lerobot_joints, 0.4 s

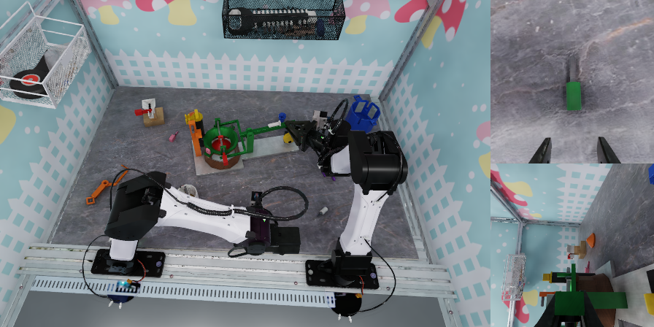R joints 3 115 46 63 -50 80, 448 -155 123, 60 80 -7, 3 -11 -99, 16. L joints -88 111 79 -57 -28 -86, 95 -48 56, 47 2 -88, -1 -100 -3, 37. Camera -198 -32 845, 56 2 -83, 5 -100 1
{"right_j1.pos": 2.6, "right_j2.pos": 115.1, "right_j3.pos": 45.5, "right_j4.pos": 63.4, "right_j5.pos": -50.4, "right_j6.pos": 79.7, "right_grip.pos": 17, "left_j1.pos": -87.6, "left_j2.pos": 111.4, "left_j3.pos": 79.0, "left_j4.pos": -57.3, "left_j5.pos": -28.4, "left_j6.pos": -86.4, "left_grip.pos": 40}

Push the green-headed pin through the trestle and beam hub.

{"right_j1.pos": 2.6, "right_j2.pos": 115.1, "right_j3.pos": 45.5, "right_j4.pos": 63.4, "right_j5.pos": -50.4, "right_j6.pos": 79.7, "right_grip.pos": 0, "left_j1.pos": -90.3, "left_j2.pos": 112.4, "left_j3.pos": 77.1, "left_j4.pos": -55.2, "left_j5.pos": -36.8, "left_j6.pos": -90.9, "left_grip.pos": 40}
